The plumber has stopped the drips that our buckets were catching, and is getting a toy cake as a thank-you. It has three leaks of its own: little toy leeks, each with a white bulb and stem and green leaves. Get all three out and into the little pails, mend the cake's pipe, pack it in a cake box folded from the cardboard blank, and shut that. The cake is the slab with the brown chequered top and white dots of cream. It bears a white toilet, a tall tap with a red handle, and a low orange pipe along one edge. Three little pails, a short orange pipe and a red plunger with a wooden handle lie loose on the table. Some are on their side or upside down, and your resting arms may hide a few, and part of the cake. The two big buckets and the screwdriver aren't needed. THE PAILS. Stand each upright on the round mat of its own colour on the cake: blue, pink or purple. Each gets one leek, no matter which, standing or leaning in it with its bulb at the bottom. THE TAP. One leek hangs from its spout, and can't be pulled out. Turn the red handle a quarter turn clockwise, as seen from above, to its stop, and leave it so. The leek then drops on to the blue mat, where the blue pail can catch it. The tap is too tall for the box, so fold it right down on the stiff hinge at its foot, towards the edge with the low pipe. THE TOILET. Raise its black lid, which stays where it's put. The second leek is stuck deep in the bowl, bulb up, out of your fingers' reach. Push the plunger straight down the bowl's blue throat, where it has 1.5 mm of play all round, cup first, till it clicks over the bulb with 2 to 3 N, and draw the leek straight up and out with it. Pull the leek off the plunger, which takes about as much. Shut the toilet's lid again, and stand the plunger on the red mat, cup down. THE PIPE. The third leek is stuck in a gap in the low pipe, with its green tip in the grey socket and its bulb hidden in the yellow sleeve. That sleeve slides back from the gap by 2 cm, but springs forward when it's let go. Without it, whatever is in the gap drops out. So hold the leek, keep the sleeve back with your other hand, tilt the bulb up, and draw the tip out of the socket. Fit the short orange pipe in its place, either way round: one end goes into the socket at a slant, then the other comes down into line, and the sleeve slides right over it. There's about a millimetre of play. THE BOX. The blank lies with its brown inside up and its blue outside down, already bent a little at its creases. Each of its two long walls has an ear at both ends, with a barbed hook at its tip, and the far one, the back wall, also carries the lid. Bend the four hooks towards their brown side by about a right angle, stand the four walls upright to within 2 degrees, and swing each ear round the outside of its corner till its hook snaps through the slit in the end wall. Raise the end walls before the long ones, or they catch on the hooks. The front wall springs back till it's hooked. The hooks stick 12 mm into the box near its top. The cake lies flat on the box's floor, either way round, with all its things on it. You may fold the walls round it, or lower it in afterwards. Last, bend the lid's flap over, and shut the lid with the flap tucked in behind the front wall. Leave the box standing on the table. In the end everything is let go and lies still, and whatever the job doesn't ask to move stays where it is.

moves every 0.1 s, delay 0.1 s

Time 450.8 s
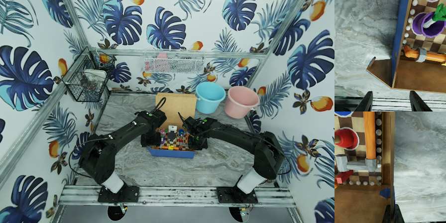C551 R541690339501600506600500495005 L478685338501600501600499509049

L497501503508488501500
L496499503507492501500
L496496504506495501500
L495496503505497501500
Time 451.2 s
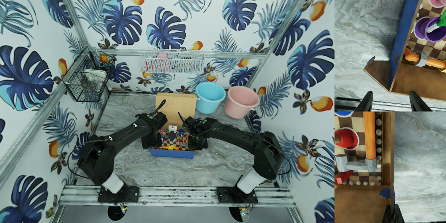C551 R541690339501600506600500495005 L479686338502600504598498519049

L494496503505498502500
L494496502505498502500
L494496502504498502500
L494496502504498502500
